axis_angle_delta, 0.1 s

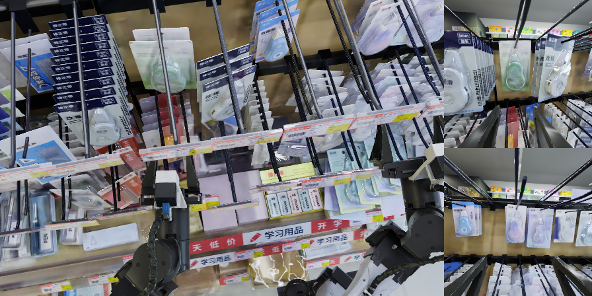R 239 -351 454, 94 -5 33, -7 -100 5, 93. L 272 51 441, 96 -17 23, -17 -98 -2, 50. Camera 1 21 1140, 35 -7 -93, -20 -98 0

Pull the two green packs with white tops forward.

right position: 1.2 0.0 0.1; rotation: 0.21 -0.40 -0.89 0.3
left position: 1.3 -0.3 0.0; rotation: 0.10 0.92 -0.38 0.4; gripper: 7.6
